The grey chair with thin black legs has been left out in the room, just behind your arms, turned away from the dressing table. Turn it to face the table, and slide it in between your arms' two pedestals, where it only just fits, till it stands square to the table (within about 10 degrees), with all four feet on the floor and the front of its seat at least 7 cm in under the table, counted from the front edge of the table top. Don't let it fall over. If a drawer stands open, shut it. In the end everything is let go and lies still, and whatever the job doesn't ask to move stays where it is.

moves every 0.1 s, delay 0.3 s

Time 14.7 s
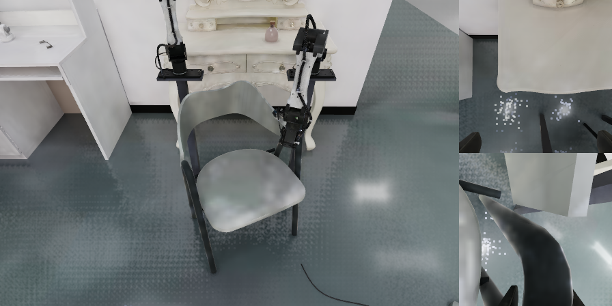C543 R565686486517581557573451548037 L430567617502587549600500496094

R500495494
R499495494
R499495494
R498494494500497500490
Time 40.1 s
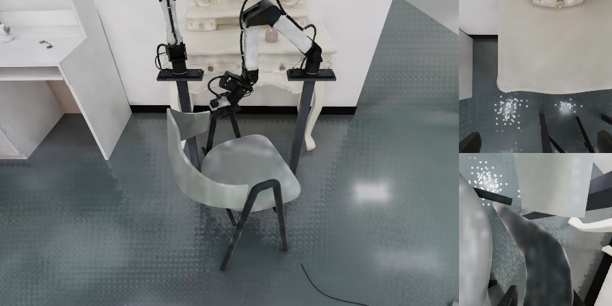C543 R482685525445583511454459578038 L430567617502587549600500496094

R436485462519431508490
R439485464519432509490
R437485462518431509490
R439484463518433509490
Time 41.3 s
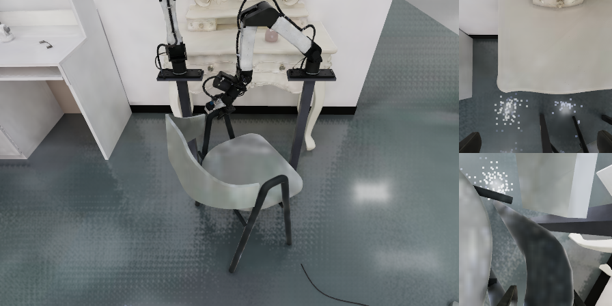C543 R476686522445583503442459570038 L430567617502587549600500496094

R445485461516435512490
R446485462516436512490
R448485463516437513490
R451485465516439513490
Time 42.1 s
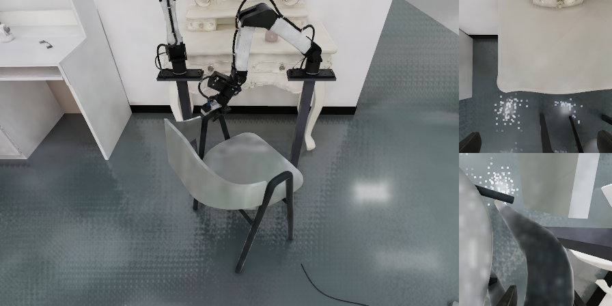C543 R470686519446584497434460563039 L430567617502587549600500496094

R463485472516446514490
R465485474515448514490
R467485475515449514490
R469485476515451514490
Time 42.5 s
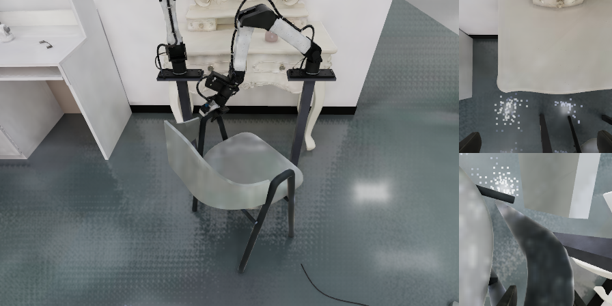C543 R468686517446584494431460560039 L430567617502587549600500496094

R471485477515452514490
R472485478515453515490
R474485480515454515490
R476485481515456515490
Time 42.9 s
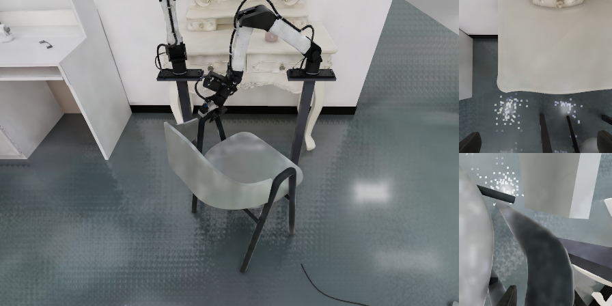C543 R466686516447584491428461557039 L430567617502587549600500496094

R478485482515457515490
R480486484515458515490
R481486485515460515490
R482486485515460516490
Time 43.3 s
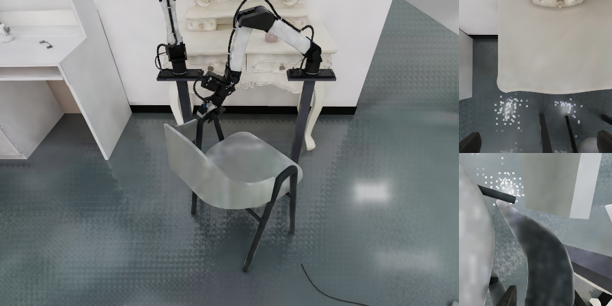C543 R464686515448584489425461554039 L430567617502587549600500496094

R482486486515461516490
R482486486515461516490
R482486486515461516490
R483486486515462516490
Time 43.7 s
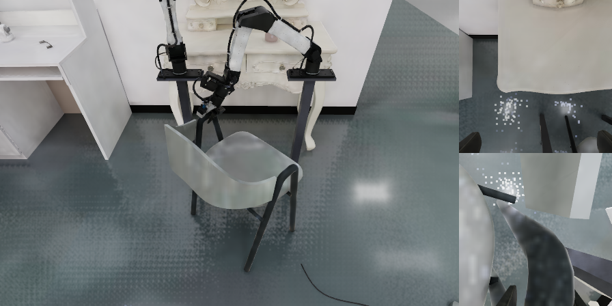C543 R464686515448584488424461553039 L430567617502587549600500496094

R483486487515462516490
R482486487515463516490
R482486487515464516490
R482487489515465516490
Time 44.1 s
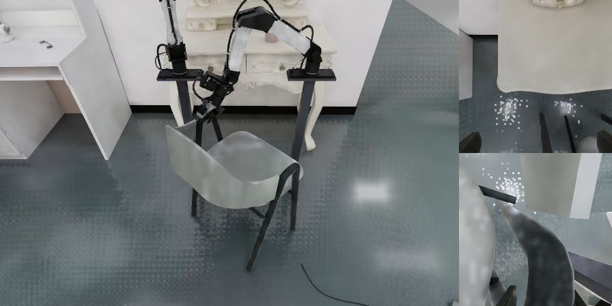C543 R463686514448584485422461550040 L430567617502587549600500496094

R481487489515466516490
R480487489515467516490
R479487489514467516490
R479487489514467516490
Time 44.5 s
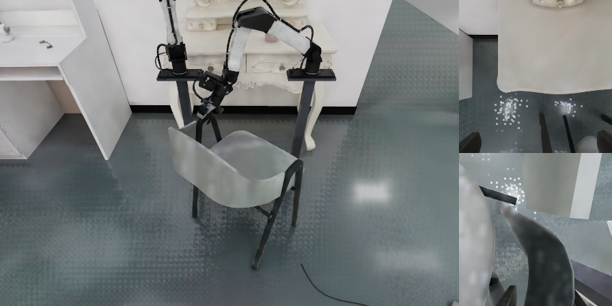C543 R463686512449584481419461544040 L430567617502587549600500496094

R479487489514467517490
R478487489514467517490
R478487488514466517490
R477487487514465517490
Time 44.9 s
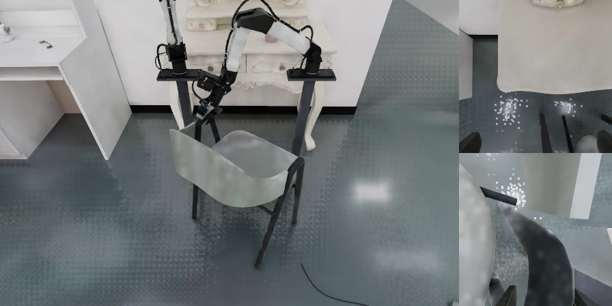C543 R461686510450584478417462540040 L430567617502587549600500496094

R477487486514465518490
R477487485514465518490
R477488484513465518490
R476488483513464518490
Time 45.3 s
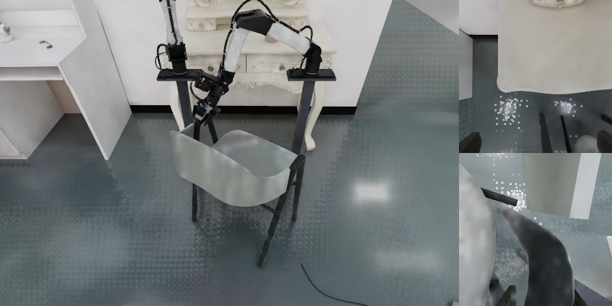C543 R459686508452584474414462535040 L430567617502587549600500496094

R477488482513464519490
R478488482513464519490
R478488482513464519490
R479488480512463519490
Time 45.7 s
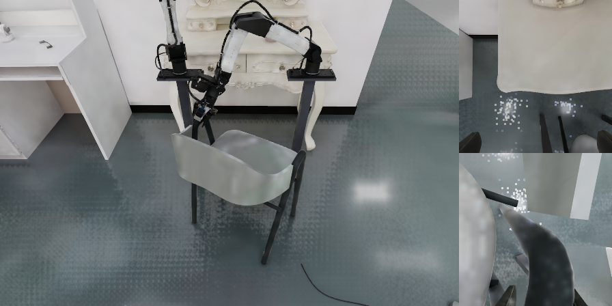C543 R456686505454583469412462528040 L430567617502587549600500496094

R479489479512463520490
R481489479512464520490
R482489478511464520490
R482489477511463521490
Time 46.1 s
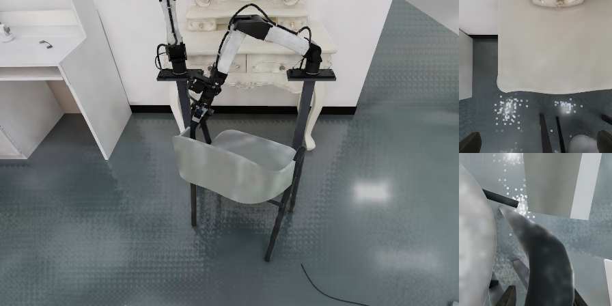C543 R453685503457583465410462520041 L430567617502587549600500496094

R483489475511463521490
R484489474510462521490
R485489473510462521490
R485489473510462521490
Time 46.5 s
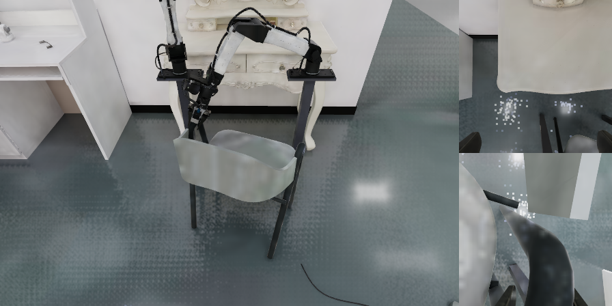C543 R451685500460583461408462513041 L430567617502587549600500496094

R487490472509462521490
R488490471508462522490
R489490471508462522490
R490490470508462522490
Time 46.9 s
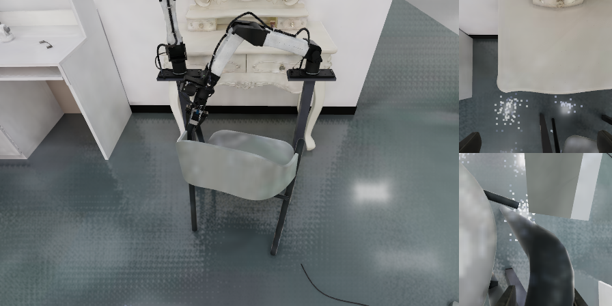C543 R448685496464583458408462505041 L430567617502587549600500496094

R491490469507461522490
R492490468507461522490
R493490472506463522490
R495491473506464522490
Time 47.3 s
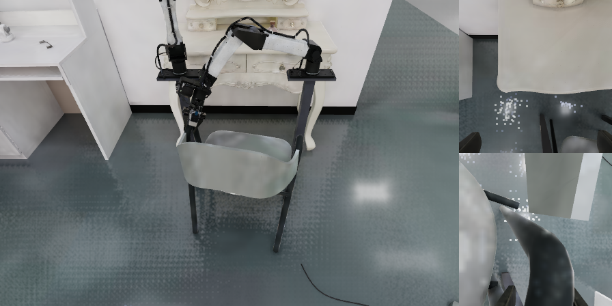C543 R447685493467583455408462498041 L430567617502587549600500496094

R495490473506464522490
R495491473506464522490
R495491472505464522490
R496491472505463523490
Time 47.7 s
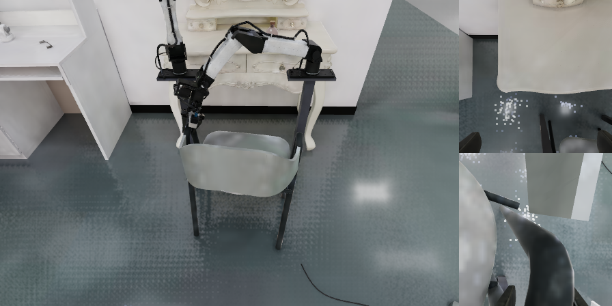C543 R446685490470583453408462492041 L430567617502587549600500496094

R496491475505465523490
R496491477505466523490
R496491477505466523490
R496491479505467523490
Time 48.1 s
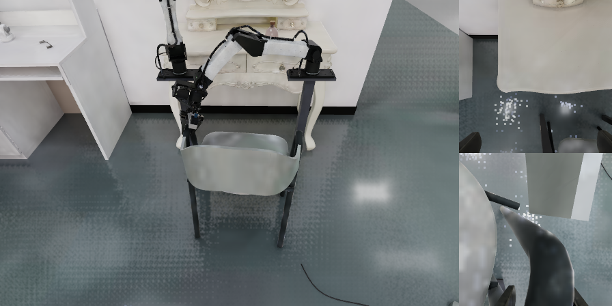C543 R446685487473583451408462487041 L430567617502587549600500496094

R496491480505468523490
R496491481505468523490
R496491482505469523490
R496491482505469523490
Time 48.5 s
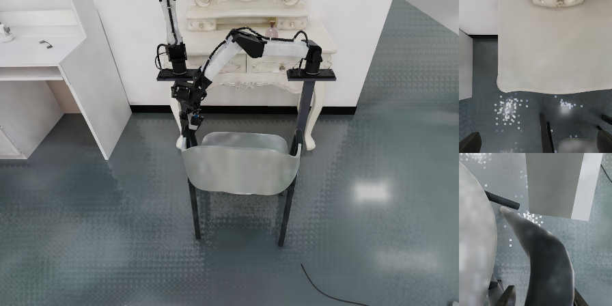C543 R446685486474583450409462486041 L430567617502587549600500496094

R496491481505469523490
R496491482505469523490
R495491484504469523490
R494491488504471522490
R492491492504473521490
R491491494504474521490
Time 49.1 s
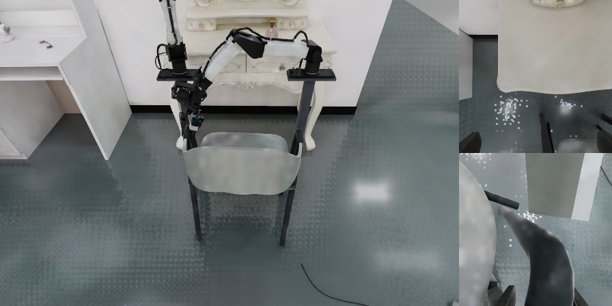C543 R447685483474583450410461482042 L430567617502587549600500496094

R491491495504475521490
R491491495504475521490
R491492496504475521490
R490492496504475521490
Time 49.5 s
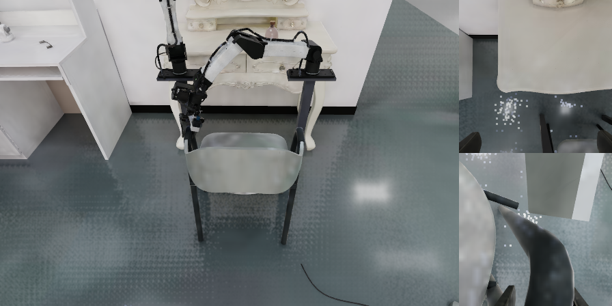C543 R447685482475583449410461480042 L430567617502587549600500496094

R492493496503490515540
R494493496501504508540
R496495497501516502537
R503503511501535487506
R501507524503536483500
R498510534505534484500
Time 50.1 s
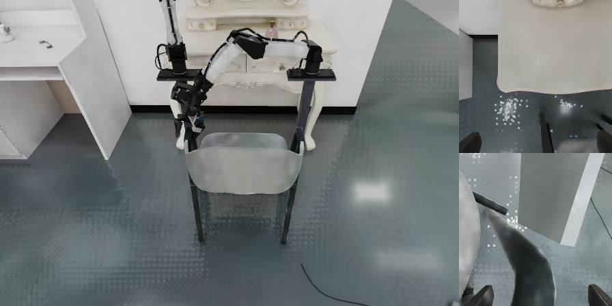C543 R446682475470576443421447470081 L430567617502587549600500496094

R499507541507529486510
R503503544509527487510
R509488549509525487506
R512475551509524488500
